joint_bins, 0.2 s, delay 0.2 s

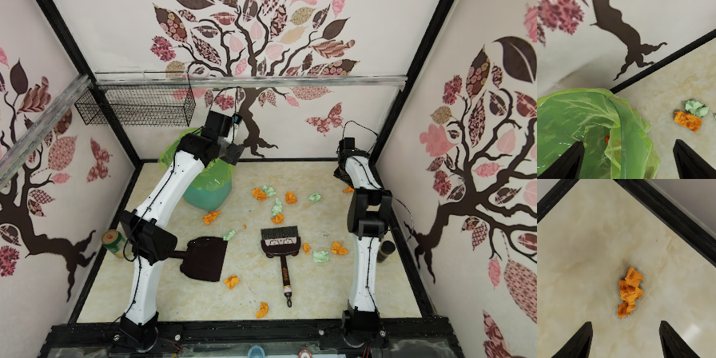R joints -5 140 125 -53 18 39, 551 -411 81, 31 -35 -88, -75 -67 0, 62. L joints -27 127 142 -57 -16 12, 528 81 305, 76 -7 -65, -38 -85 -36, 81. Camera -127 -53 901, 65 -1 -76, -2 -100 0

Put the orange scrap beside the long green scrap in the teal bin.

128 127 125 130 128 128 170 115 139 118 141 125 113 220
